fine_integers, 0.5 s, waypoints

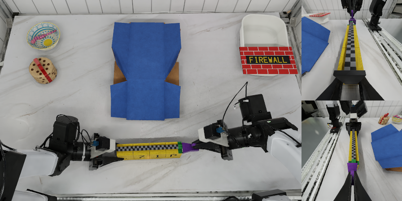R 178 -127 105, -5 88 -48, 100 4 -2, 7. L 174 103 29, 4 -93 -37, -100 -4 0, 35. Camera -7 6 846, 40 0 -91, -1 -100 0
17838,-12741,10522,-15326,-15810,-8892,675,17374,10322,2946,15168,-14658,10285,3482

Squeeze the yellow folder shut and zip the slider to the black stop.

18016,-10105,10846,-15243,-15770,-9138,0,17335,10222,2987,15220,-14652,10233,0
